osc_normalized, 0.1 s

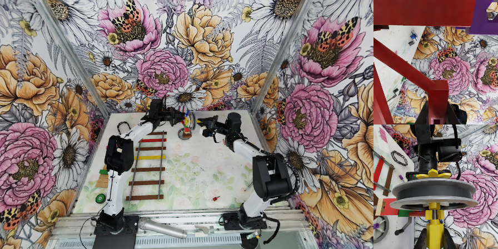R 431 -107 263, 47 88 -8, 41 -13 90, 19. L 517 -31 215, 21 -95 -22, 39 -12 91, 16. Camera -98 -26 885, 63 -1 -77, -3 -100 0

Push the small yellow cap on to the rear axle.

[0.001, 0.019, 0.006, -0.018, -0.005, -0.015, 1.00, 0.000, 0.000, 0.000, 0.000, 0.000, 0.000, 1.00]
